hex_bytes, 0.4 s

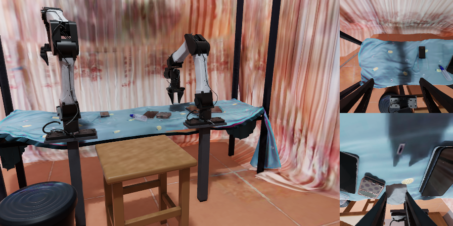R 36 296 1439, 2 100 -9, 96 0 27, 38. L -562 51 1233, -17 87 45, 94 2 33, 95. Camera 367, 0 25 97, 100 0 0

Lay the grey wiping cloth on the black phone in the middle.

7E6A448088048117AFA6E800800800800800800000
